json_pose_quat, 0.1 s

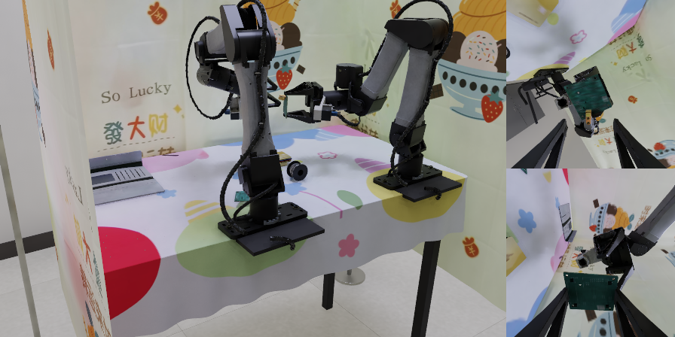R 268 -26 172, 31 95 -1, -7 4 100, 59. L 273 16 201, -24 -91 -35, 80 -39 46, 63. Camera -823 785 523, 78 -50 -37, -54 -84 0
{"right": {"position": [0.268, -0.026, 0.172], "rotation": [0.137, 0.086, 0.706, 0.689], "gripper": 0.059}, "left": {"position": [0.273, 0.016, 0.201], "rotation": [0.451, 0.757, 0.322, -0.348], "gripper": 0.063}}

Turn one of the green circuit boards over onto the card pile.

{"right": {"position": [0.263, -0.036, 0.171], "rotation": [0.132, 0.091, 0.708, 0.688], "gripper": 0.049}, "left": {"position": [0.266, 0.038, 0.190], "rotation": [0.428, 0.796, 0.291, -0.315], "gripper": 0.064}}
